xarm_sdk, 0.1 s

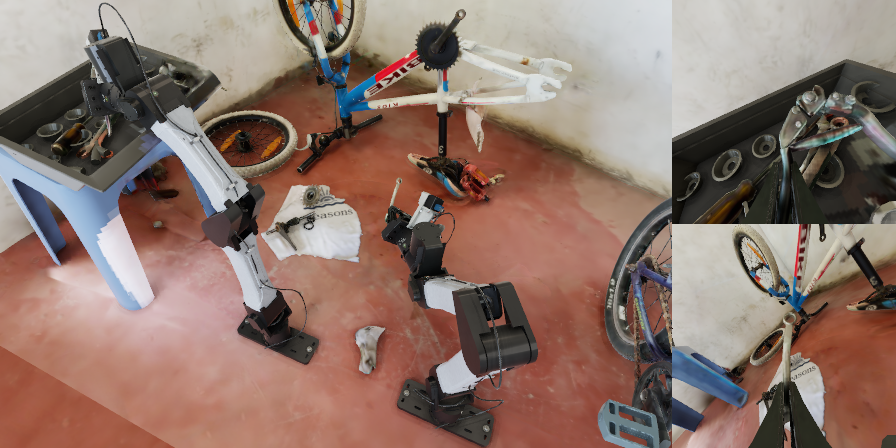R 316 48 227, 76 66 -1, 51 -60 -62, 7. L 91 620 521, 30 90 -31, 90 -37 -23, 12. Camera -431 -162 983, 62 30 -72, 43 -90 -1
right.set_servo_cartesian([315.8, 47.8, 226.5, -91.3, -52.0, -48.0])
right.set_gripper_position(62)
left.set_servo_cartesian([90.8, 619.6, 520.9, -143.7, -67.6, 33.2])
left.set_gripper_position(112)

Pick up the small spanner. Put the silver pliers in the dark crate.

right.set_servo_cartesian([301.4, 49.1, 262.5, -81.8, -50.5, -54.6])
right.set_gripper_position(0)
left.set_servo_cartesian([80.4, 616.1, 529.4, -141.8, -68.7, 33.3])
left.set_gripper_position(0)
